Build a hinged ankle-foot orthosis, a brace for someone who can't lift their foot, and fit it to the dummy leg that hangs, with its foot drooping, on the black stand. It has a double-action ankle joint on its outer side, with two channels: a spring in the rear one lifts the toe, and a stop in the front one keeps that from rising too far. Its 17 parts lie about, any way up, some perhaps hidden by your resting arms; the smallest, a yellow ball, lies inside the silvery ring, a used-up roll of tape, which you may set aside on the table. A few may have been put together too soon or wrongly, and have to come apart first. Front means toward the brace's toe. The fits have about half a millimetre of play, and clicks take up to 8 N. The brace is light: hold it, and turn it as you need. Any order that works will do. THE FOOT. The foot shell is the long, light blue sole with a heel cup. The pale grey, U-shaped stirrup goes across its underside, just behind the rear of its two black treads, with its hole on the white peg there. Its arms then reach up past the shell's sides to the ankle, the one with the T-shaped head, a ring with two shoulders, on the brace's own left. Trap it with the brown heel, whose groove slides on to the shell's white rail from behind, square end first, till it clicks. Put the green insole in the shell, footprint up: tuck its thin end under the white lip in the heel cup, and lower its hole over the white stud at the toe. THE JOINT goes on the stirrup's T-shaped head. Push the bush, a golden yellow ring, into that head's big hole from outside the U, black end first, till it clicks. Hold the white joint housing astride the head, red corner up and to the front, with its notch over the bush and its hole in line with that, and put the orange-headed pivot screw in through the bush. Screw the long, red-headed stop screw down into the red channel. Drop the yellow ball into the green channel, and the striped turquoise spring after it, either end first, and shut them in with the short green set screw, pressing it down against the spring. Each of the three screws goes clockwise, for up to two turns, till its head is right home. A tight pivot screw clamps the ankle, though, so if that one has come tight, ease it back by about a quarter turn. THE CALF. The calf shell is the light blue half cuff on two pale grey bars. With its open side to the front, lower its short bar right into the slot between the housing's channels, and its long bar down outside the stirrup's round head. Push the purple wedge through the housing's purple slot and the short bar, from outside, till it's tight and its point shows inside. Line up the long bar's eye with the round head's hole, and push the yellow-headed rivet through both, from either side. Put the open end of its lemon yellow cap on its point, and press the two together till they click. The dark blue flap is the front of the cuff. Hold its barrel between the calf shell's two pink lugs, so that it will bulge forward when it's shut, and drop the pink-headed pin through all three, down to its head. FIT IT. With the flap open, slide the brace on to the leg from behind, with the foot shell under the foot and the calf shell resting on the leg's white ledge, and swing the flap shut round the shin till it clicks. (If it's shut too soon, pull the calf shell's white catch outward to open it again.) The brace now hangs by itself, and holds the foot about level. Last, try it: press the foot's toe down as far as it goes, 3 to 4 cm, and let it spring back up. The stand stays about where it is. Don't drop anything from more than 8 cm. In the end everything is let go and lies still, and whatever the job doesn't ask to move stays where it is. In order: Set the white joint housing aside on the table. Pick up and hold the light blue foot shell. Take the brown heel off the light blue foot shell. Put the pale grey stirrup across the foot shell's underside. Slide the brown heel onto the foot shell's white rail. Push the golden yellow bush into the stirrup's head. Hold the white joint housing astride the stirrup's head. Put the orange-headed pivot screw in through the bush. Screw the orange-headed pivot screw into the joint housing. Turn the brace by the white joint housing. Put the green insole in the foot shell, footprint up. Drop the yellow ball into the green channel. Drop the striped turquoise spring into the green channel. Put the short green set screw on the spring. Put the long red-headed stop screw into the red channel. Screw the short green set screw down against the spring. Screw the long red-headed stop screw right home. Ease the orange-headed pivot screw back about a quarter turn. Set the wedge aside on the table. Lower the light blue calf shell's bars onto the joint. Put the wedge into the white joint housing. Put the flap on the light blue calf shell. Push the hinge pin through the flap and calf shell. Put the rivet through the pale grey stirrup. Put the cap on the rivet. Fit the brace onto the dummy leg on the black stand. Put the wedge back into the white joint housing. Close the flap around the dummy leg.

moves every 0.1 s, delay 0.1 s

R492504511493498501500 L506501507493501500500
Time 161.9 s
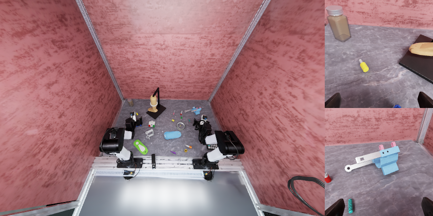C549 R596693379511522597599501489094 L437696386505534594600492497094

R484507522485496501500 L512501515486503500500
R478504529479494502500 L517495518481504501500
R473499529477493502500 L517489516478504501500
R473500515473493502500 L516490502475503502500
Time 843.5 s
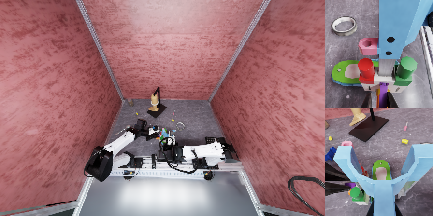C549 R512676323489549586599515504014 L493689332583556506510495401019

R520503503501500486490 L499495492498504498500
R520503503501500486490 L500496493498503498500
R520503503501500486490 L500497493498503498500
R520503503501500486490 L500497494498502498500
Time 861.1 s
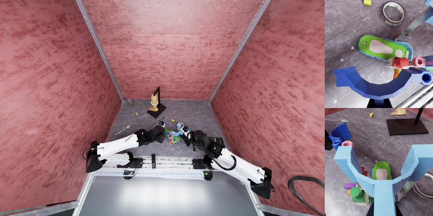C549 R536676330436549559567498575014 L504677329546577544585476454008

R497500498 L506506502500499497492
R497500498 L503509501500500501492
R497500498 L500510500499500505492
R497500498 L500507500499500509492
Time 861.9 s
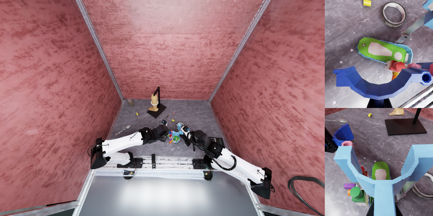C549 R536676331437549560568498574014 L506677330536582544588485456008

R495501496500496500490 L497496499499501514492
R495501496500496500490 L499497499500501510492
R495501496500496500490 L500498499501500507492
R495501496500496500490 L500498500501500505492
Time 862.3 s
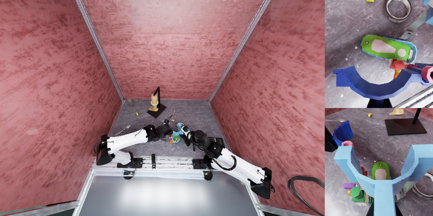C549 R536676331437549560568498574014 L507676329529586542589493455008

R495501496500496500490 L500497500501500504492
R495501496500496500490
R495501496500496500490
R495501496500496500490
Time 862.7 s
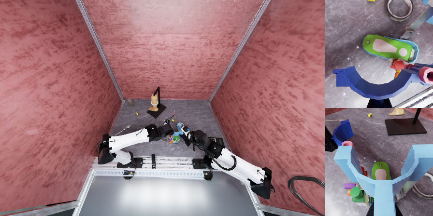C549 R536676331437549560568498574014 L508675329527587542589495455008

R495501496500496500490
R495501496500496500490
R495501496500496500490
R495501496501496500490
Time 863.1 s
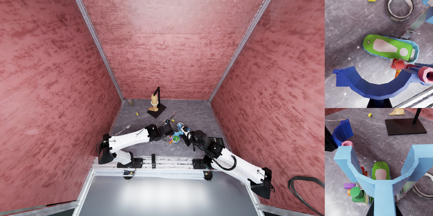C549 R536676331437549560567498574014 L507675329526587543589496455008

R495501496501497500490
R495501497501497500490 L500500503
R496501497500497500490 L500500506
R496500498 L500500506
R496501497500497500490 L501500505
R495501497501497500490 L501500504
R495501497500497500490 L501500504
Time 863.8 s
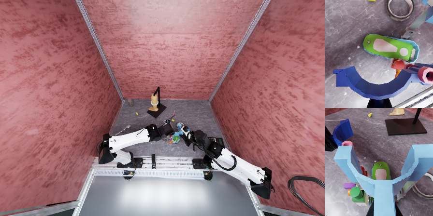C549 R536676331436549560567498574014 L508675329525587543589496454008

R495501497500497500490 L501500504
R495501497500497500490 L501500504
R495501497500497500490 L501500504
R495501497501497500490 L501500503
R495501497501497500490 L500500502
R495501497500497500490 L500500501
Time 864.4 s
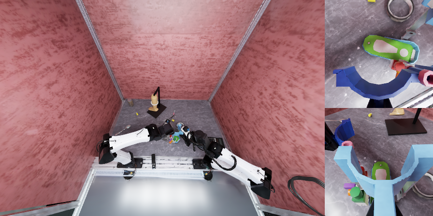C549 R536676331437549560568498574014 L508675330526587543589496454008

R496500497501497500490
R496500497501497500490
R495501497500497500490 L500500501500499500514
R495501497500497500490 L500500501500499500513
R495500497501497500490 L500500501500499500511
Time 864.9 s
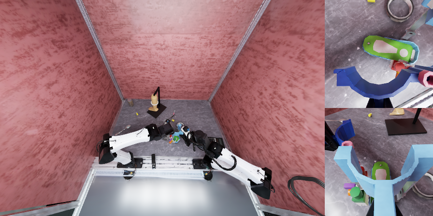C549 R536676331437549560568498574014 L508675330527586543589495454020

R495500497501497500490 L498502499
R495501497500497500490 L497503499
R496501497501497500490 L497503499
R496501497500497500490 L497503499
R495500497501497500490 L497503499
R495501497501497500490 L494490492
R495500497501497500490 L491477485499501501500
